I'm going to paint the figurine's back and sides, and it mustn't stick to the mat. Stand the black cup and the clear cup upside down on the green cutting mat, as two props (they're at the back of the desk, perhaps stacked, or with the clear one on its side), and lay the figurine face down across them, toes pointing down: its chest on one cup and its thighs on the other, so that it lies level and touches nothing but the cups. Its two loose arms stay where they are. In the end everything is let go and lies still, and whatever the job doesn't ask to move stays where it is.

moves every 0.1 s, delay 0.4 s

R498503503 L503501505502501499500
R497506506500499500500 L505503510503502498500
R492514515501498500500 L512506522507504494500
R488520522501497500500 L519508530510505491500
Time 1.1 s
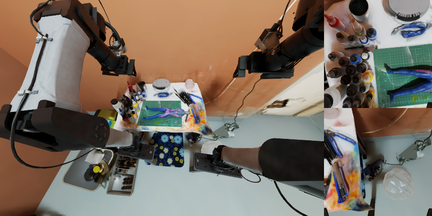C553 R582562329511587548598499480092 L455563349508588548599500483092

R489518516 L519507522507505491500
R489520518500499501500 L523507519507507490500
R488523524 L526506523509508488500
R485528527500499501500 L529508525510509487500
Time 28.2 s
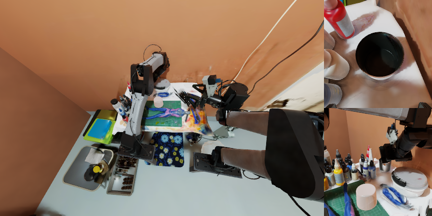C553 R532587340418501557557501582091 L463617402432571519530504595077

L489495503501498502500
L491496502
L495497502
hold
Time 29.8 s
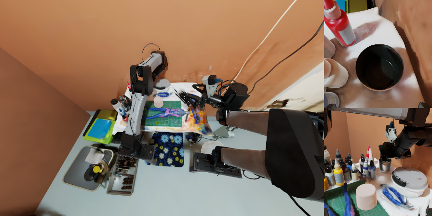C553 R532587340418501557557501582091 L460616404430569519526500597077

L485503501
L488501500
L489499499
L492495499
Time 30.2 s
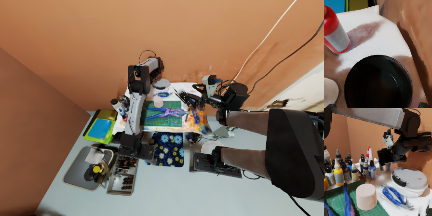C553 R532587340418501557557501582091 L452624407429569517524501597077

L494492499
L497490499501502500495
L498490498501502500495
L498488498501501500490
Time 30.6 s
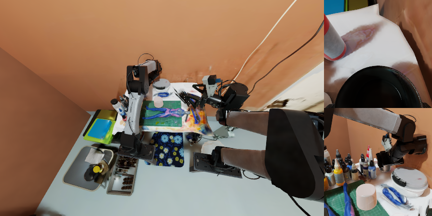C553 R532587340418501557557501582091 L449628407429569516525503597077

L498486499501501500490
L498485499502501500490
L498485499502501499490
L499487500502500499495
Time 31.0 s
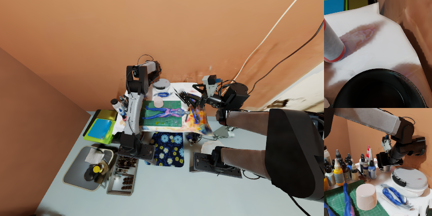C553 R532587340418501557557501582091 L448630407429569516526504597071

L500492501502500500495
L502495500500500500495
L503494499500500500505
L507484500
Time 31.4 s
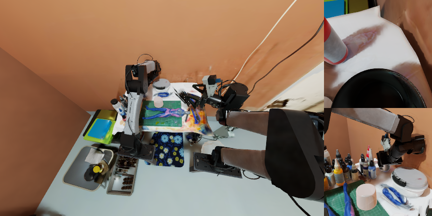C553 R532587340418501557557501582091 L447627407429569517526503596064

L510473500
L515462503504500499500
L518457503505500499500
L524456503506502497500
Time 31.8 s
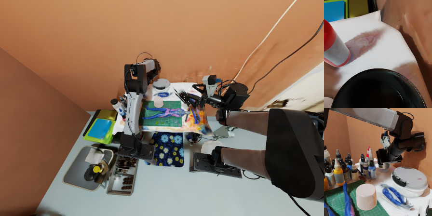C553 R532587340418501557557501582091 L447626406429569516526504596064

L528461501507504495500
L530469496507508489500
L531470492507511484500
L532474485506515481500
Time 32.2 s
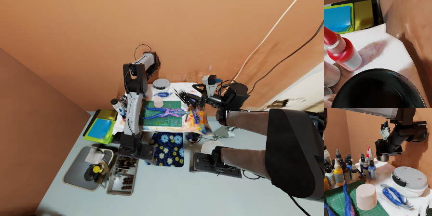C553 R532587340418501557557501582091 L448613405429569515526505596064

L535484481504518480500
L537498477501520480500
L539507477499522480500
L539510477499522479500
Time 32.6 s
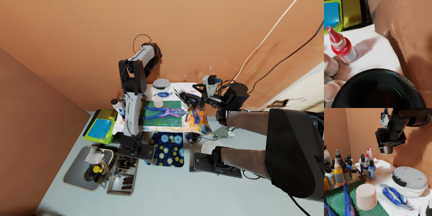C553 R532587340418501557557501582091 L454601404437573527532492594064

L540509478500522479500
L540507478501523479500
L540506478501523478500
L540506477501523478500
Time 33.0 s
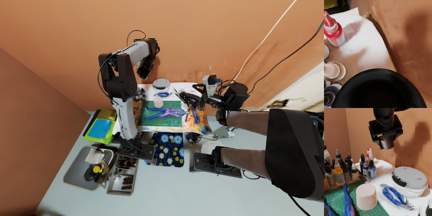C553 R532587340418501557557501582091 L461595398457579544544476587064

L540505478501523478500
L539505477502523478500
L538504478502522478500
L536504477502522478500
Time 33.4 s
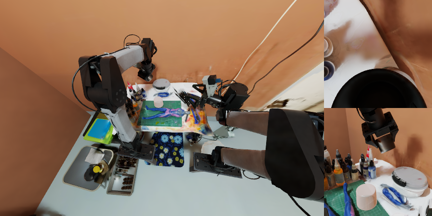C553 R532587340418501557557501582091 L470594391483582555554461575064

L537503477502522478500
L537503476502523477500
L537501476502523477500
L537501475502524477500
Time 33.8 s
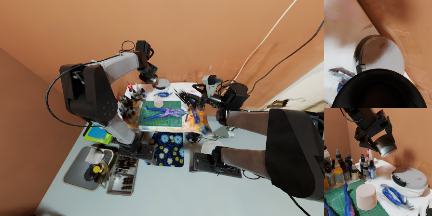C553 R532587340418501557557501582091 L479593384511578562558445560064

L537500474503524477500
L537499472503524477500
L537499471502524477500
L536498470502524477500
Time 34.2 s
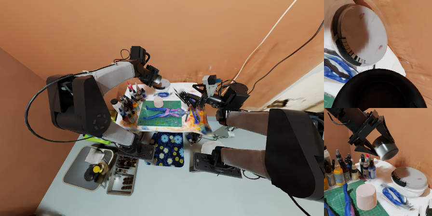C553 R532587340418501557557501582091 L486592378537568563554429545064

L535498470501524477500
L534498468500524477500
L533498467499524477500
L531498467498523479500
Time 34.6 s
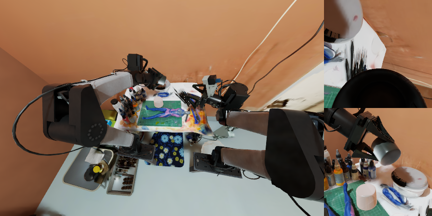C553 R532587340418501557557501582091 L495590372561553559546416528064

L528500469497522481500
L525502472495520484500
L521507475493518486500
L519512478492517488500
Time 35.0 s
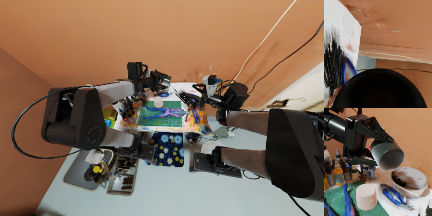C553 R532587340418501557557501582091 L503588366580532550531406511064

L519514479491517490500
L518515481490516491500
L515514483490514493500
L514515484490514493500
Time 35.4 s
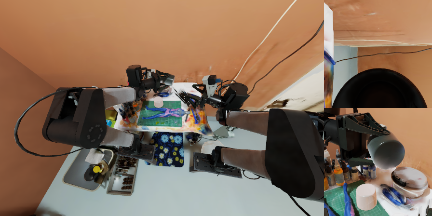C553 R532587340418501557557501582091 L507583362590515541517401499064

L514514484492515492500
L513516485491514494500
L512520486488512498500
L510517488489510499500
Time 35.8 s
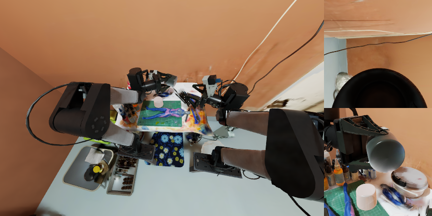C553 R532587340418501557557501582091 L510583359594505533507400495064

L509514490492508500500
L508515491492507500500
L508516492493507501500
L506513493494506501500
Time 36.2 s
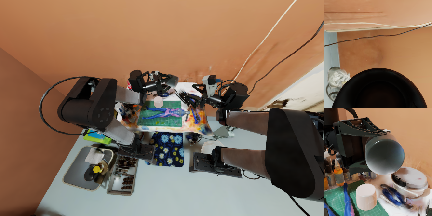C553 R532587340418501557557501582091 L511583357596499527501400495064

L503506496497504500500
L502503497
hold
hold
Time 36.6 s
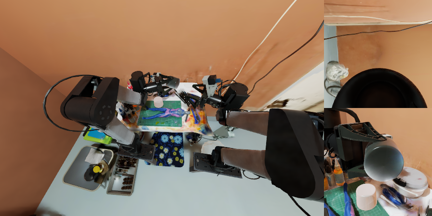C553 R532587340418501557557501582091 L513585356597500523500400500064

hold
hold
hold
hold
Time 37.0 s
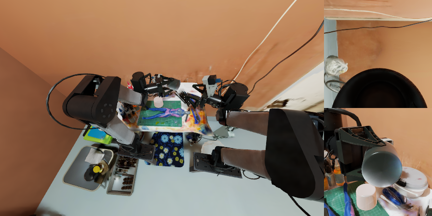C553 R532587340418501557557501582091 L514586355598501520500400502064

R495499506
R491498512499501500500
R481496522
R477495527500504500500
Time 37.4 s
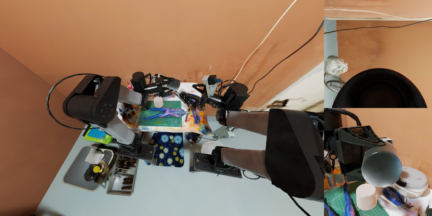C553 R532587340418501557557501582091 L514586355598501520500400502064

R481498525499505500500
R485499523499506500500
R487499521500505500500
R487499519500504500500
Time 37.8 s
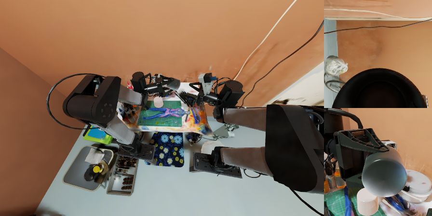C553 R526586344416501555555501584091 L514586355598501520500400502064

R492499515500504500500
R493498513501504500500
R494498511501503500500
R493499510
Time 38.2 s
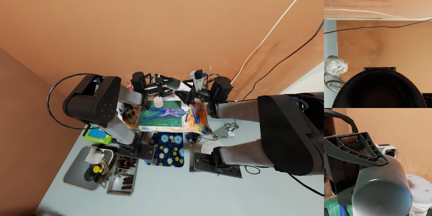C553 R519586350417502556556502583091 L514586355598501520500400502064

R494498509
R495498507
R495498506
R494498505
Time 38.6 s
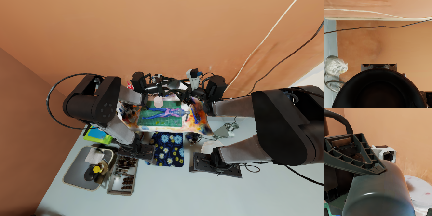C553 R516586353418502557557502582091 L514586355598501520500400502064

R495498504
R498498504501502500495
R500498504500502500495
R501498503500502500490
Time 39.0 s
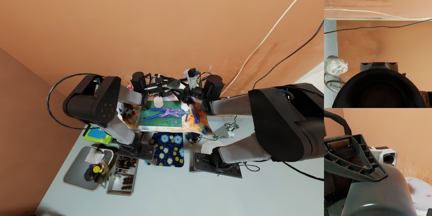C553 R514587354418503557557502582092 L514586355598501520500400502064

R500498503500501500490
R500499503500501500490
R500499502500501500490
R500501501500501500490
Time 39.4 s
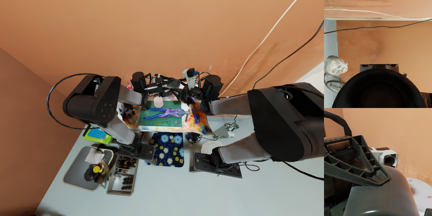C553 R513586354418502558558502582086 L514586355598501520500400502064

R500501501500500500490
R500501500500500500490
R500501500500500500490
R500500500500500500490
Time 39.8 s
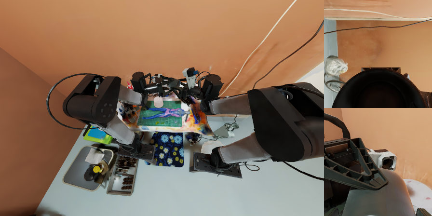C553 R513586355419502559559501581070 L514586355598501520500400502064

R500500500500500500495
R500500500500500500495
R500500500500500500495
R500500500500500500505
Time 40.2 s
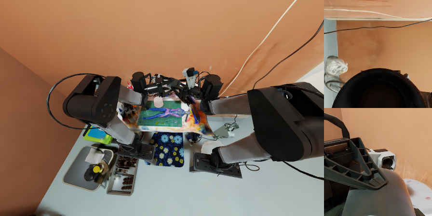C553 R513586355419502559559501581062 L514586355598501520500400502064

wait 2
L500500500500500500529
L500500500500500500529
L500500500500500500515
hold
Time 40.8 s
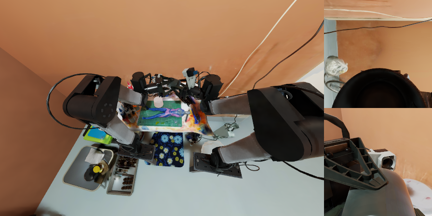C553 R513586355419502559559501581061 L514586355598501520500400502064

hold
hold
R503500498 L493500499
R506500496 L487500498
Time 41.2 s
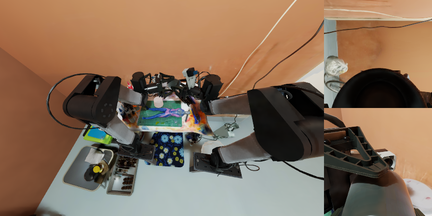C553 R513586355419502559559501581061 L514586355598501520500400502091

R511500492 L474499495
R515500487499500499500 L462497494502499501500
R515501486495501496500 L462494497506498502500
R510500485492501493500 L469492500511498503500
R505497489491502489500 L478495509517497507500
R504490496492503486500 L484497517520494510500
R503486502494505484500 L487492524528493514500
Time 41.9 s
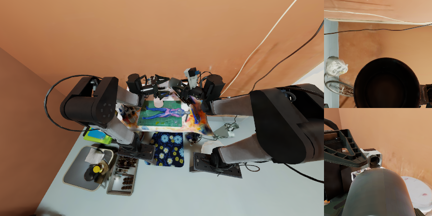C553 R516587354420505560560504580061 L505588355597502523501400505091

R502488504495505483500 L487487531533492516500
R501495505493505482500 L486488532535492519500
R501500506492506482500 L485490531534492521500
R500505508491506482500 L484493528533494522495
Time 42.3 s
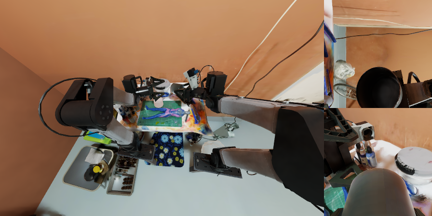C553 R518591350424528558563516576061 L499593357596508527508400502091

R500514509489506482500 L483493527532495524495
R501518509487507482500 L483493524531497525491
R502518509487507482500 L482493522530499525493
R502516509487507483500 L482493518529501526500
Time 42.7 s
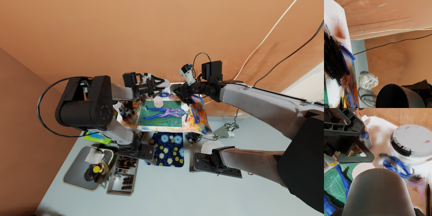C553 R517592350433551554569515570061 L497595363592518534525405483090

R501516509486507484500 L481493516528503526500
R501517508485508484500 L481493513526505526500
R500517508485508484500 L481492512525507526500
R500517508485509484500 L481492509524509526500
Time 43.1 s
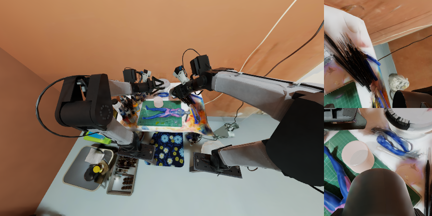C553 R516599351448573545575514564062 L494599367586533539546418467080

R500517508485509484500 L481492507523511526500
R500517508484509485500 L481492504522512525500
R500517507484509485500 L481492503521514525500
R500515507485509485500 L480491500520516524500
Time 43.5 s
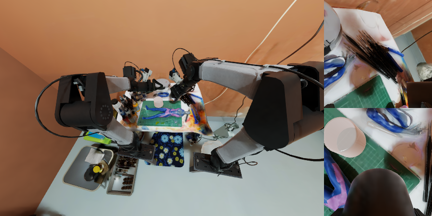C553 R516606352466589530581511558062 L490602367579547538561437452080

R499513506486509485500 L480489499519517523500
R499509506489508488500 L480489497518519522500
R500507505492507491500 L481489495516520521500
R501504503496505495500 L481488493515521519500
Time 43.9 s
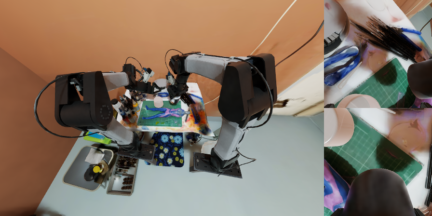C553 R515612353485598511586507551062 L486605364571561533565458437080

R501502502499504497500 L482488492514522518500
R500500500500503499500 L482487490513523517500
L482486489512524516500
L482486488512525515500
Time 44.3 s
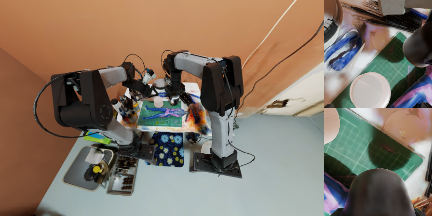C553 R514615354498600499589502546062 L482605359564573525558477422080

R501501498 L482485487511525514500
L483485486510525512500
L484484488509523510500
L487485492508519507500
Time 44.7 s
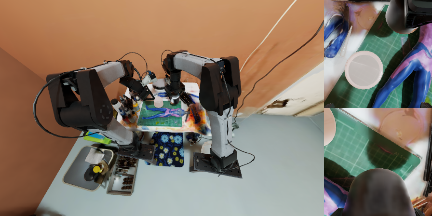C553 R515615355500600499590501544062 L478604351556582514540488409080

L489486495507516506500
L490487496506513504500
L491487497505511503500
L492488497505509502500
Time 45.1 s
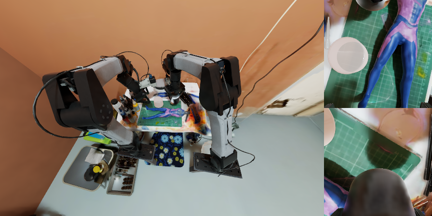C553 R515615355500600499590501543062 L475602344548587503517494402080

L493488499504507502500
L493488498504506502500
L493488498504506502500
L494489499503505501500
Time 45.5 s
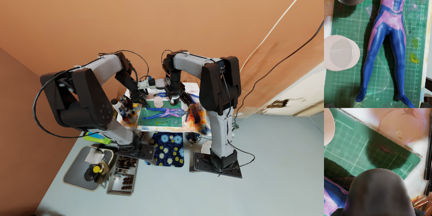C553 R515615355500600499590501543062 L473601341544590498502496400080

L495489502504503501500
L496489504504501500500
L497490504503500500500
L497490504503499499500
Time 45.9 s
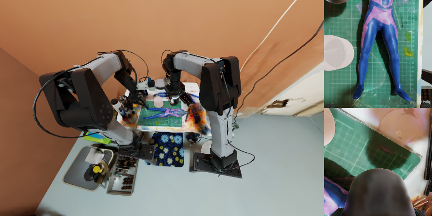C553 R515615355500600499590501543062 L471600339542591494494496400080

L497490503503499499500
L498493503
L500494501
L500496501
